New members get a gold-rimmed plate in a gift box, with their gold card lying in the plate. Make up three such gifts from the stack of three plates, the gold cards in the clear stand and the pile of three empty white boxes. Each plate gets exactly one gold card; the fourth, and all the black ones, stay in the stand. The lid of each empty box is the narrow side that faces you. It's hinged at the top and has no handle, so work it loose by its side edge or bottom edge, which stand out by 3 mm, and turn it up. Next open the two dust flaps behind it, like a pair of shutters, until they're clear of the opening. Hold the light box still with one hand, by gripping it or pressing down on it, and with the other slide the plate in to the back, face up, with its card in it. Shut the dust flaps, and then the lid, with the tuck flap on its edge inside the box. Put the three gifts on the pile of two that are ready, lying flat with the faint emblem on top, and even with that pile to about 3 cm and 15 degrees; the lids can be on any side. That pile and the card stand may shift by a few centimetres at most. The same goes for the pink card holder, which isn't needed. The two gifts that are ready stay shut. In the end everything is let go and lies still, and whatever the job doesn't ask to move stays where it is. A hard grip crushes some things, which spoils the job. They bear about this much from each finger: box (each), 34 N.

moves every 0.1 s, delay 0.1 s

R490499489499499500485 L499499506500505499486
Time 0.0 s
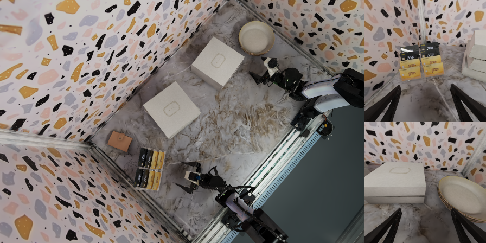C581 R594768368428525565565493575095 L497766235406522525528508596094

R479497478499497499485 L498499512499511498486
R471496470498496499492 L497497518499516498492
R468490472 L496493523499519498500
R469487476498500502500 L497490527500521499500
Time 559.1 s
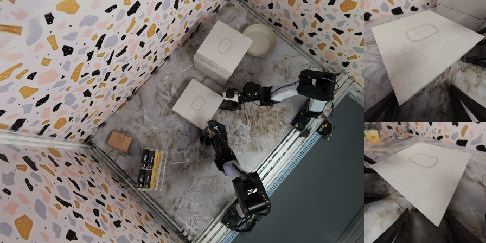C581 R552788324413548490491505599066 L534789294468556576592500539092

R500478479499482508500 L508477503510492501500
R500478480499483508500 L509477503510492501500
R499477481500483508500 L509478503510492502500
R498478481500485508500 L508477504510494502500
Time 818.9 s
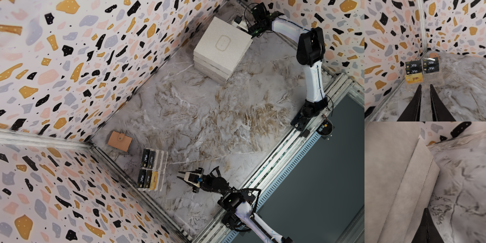C581 R569784404420552471512561578000 L497745235406523525527508596016

hold
hold
hold
R498501498500499500500
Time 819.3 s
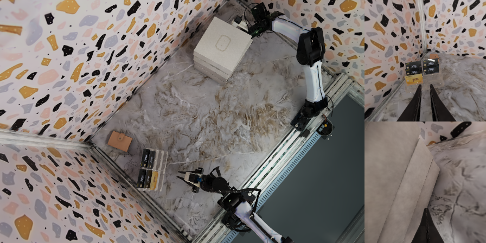C581 R569784404420552471512561578000 L497745235406522525527508596016

R495501496
R493501494500498500500
R492501492
R491500491500497500500
R491501491500497500500
R491500491
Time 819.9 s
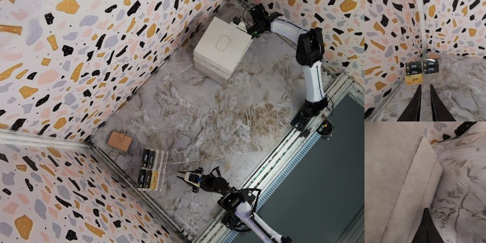C581 R567784402420552469510561578000 L497745235406522525527508596016

R491500492500497500500
R492500491
R492500492500497500500
R490500490500497500500
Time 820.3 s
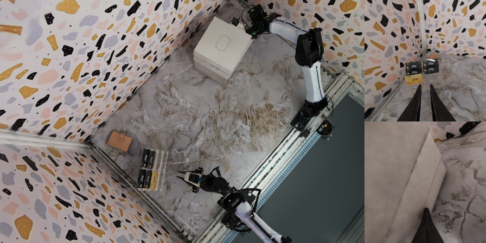C581 R566784401421552469509561579000 L497745235406522525528508596016

R488500488500496500500
R487500486500496500500
R486500484500495500500
R485500483500495500500
R484499481499494500500
R484499481499494500500
R484499481499495500500
R484499481499495500500
R485499481499495500500
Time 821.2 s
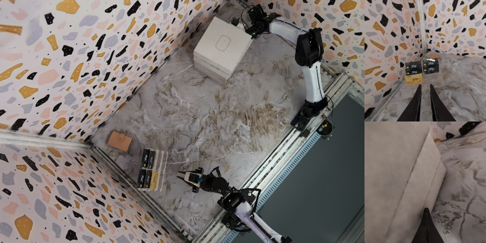C581 R566784401421553469509560579000 L497745235406522525528508596016

R485499481498495500500
R485499481498495501500
R486499482498495501500
R487499482497495501500
